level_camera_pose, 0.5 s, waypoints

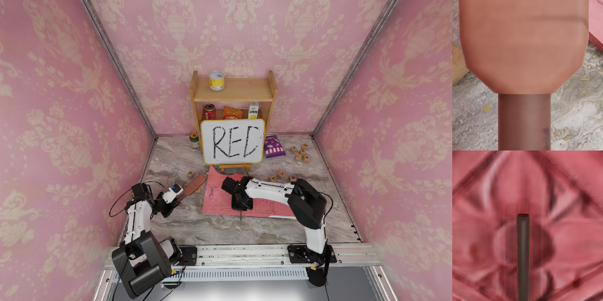R 72 868 300, 1 100 -1, 100 -1 -7, 4. L -249 803 309, 46 77 44, 68 2 -74, 24. Camera 894, -1 79 62, 100 1 0
R518717325501600499600499493004 L438701327546577544568502426024

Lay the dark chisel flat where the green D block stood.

R513710327503600498600497492000 L438701327546577544568502426000
